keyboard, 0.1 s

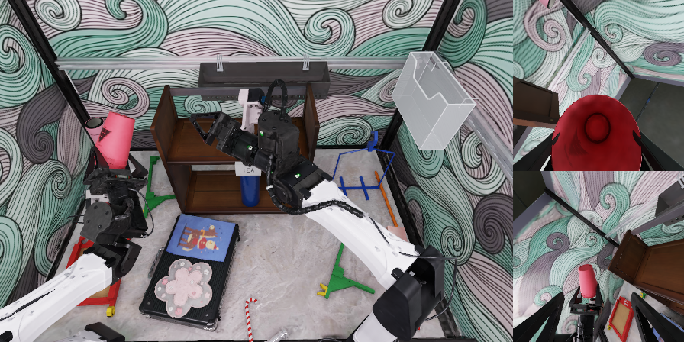R -109 419 488, -81 -1 58, 34 81 48, 90. L -331 480 464, -40 -31 87, -51 -71 -49, 74. Camera 880, -1 76 65, 100 1 0

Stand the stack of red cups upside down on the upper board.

L> d15 r2 w2 e2 j1 x41
